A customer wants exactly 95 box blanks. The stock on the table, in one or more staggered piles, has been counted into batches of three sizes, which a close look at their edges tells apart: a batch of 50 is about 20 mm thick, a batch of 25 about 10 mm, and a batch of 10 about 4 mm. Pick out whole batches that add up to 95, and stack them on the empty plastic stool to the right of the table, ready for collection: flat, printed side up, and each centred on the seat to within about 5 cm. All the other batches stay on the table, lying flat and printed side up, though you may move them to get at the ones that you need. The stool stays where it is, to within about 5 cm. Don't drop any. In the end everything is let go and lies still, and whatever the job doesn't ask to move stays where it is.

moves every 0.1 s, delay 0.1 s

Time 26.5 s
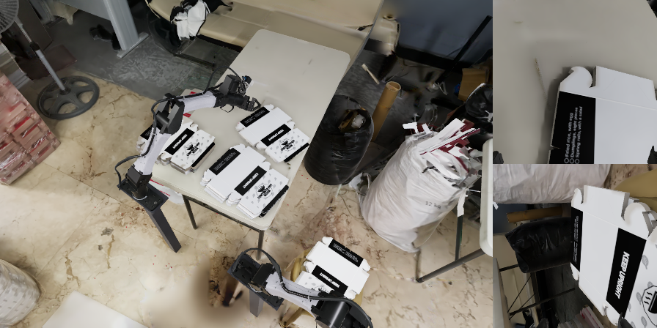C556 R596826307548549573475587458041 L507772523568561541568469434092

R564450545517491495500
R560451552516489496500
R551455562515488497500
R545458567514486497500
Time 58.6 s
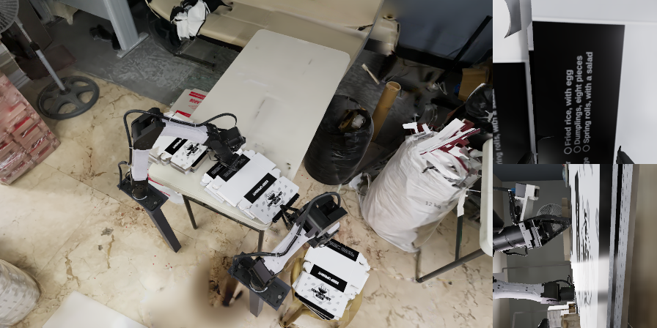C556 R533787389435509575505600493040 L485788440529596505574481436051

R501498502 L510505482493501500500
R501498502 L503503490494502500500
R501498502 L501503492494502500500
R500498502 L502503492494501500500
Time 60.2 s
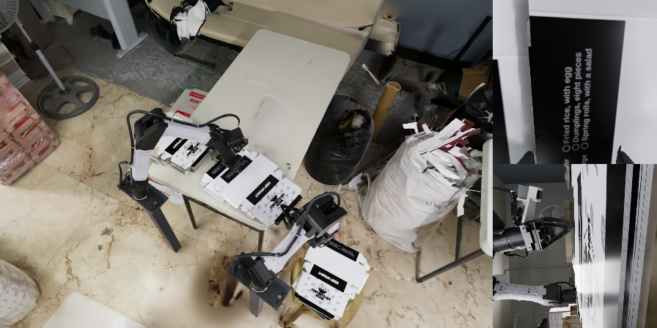C556 R533787389436507576504600493040 L487788437529596501574479436051

L500503497
L500503497
L499503497
L499503498
L499503498
L499503498
L499503498
L499503498
L499503498
R500500500499499500460 L497501500
R500499500500499500460 L494499502
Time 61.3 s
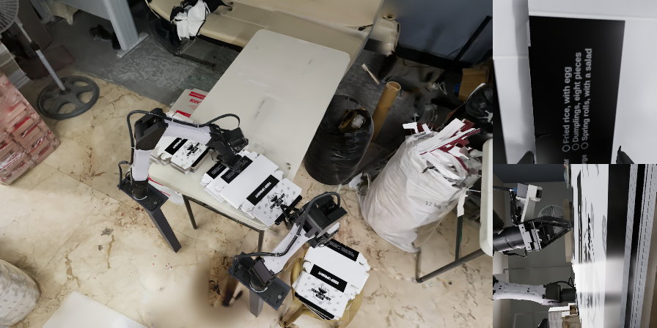C556 R533787389435508576504600493027 L487788437529596501574478436051

R501497501500500500486 L487487511
R502497501499500500490 L479476520501500502500
R502493501499500501490 L466470536504501503500
R502490500499500501490 L458463556511501502500
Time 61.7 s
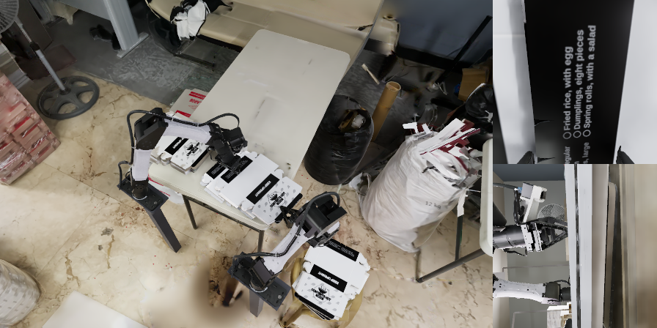C556 R533786389435508576505600494011 L483788435525597493573476436051

R502481500 L458463564515500500500
R503474500 L459468557516500502500
R504466501 L469479540514501503500
R507462504503503501491 L476486530513500504500
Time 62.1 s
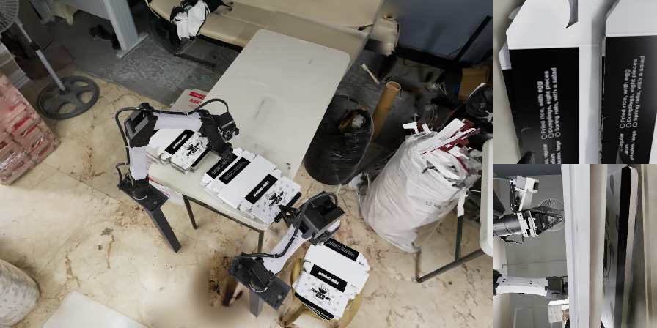C556 R531781387432511572505599490010 L475780447526596494573477435051

R511458507505506502491 L481489524512499503500
R515456512508509500491 L482489524512498503500
R521464516511511497491 L482489523512497503500
R522471517511512500491 L482489523511496503500
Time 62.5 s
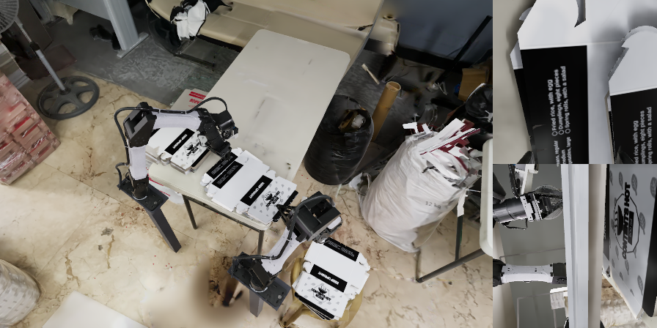C556 R528773385427515567507599486010 L474780448526596494571477433051

R520479516509512503491 L483492521510496504500
R520483516509512503491 L485498517509497505500
R520485516509513502491 L489503512507498505500
R521485516509513502491 L492504508505498504500
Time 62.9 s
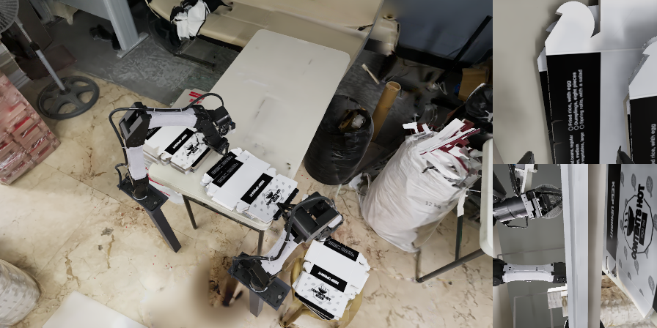C556 R529771385427514567507599487010 L471777451526597500572481433051

R519485516508512503491 L495502506503499502500
R517485514507511504491 L498500503
R513487512506510504490
R510491510505509503491
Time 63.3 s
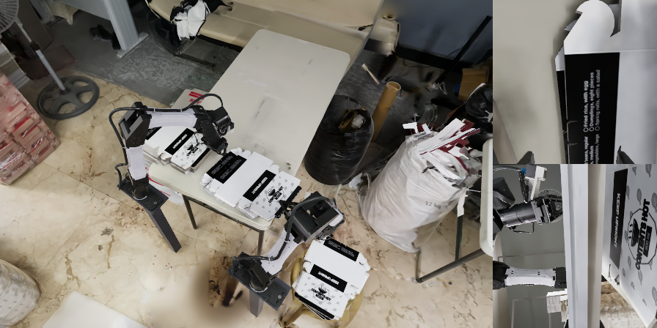C556 R531769387429512570507599490010 L469778453523597504573485433051

R509494507504507503491
R506493505503506504491
R506493505503506503490
R508496507504506501491
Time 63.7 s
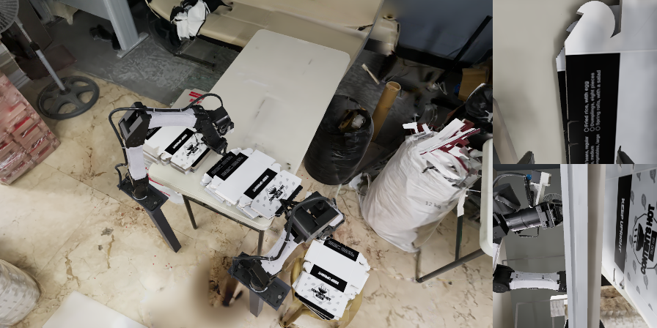C556 R531768387430511571506599490010 L469777453523597504573486433051

R507495506504506502490
R506493505503506504490
R506493506503506503490
R506495506503506502490
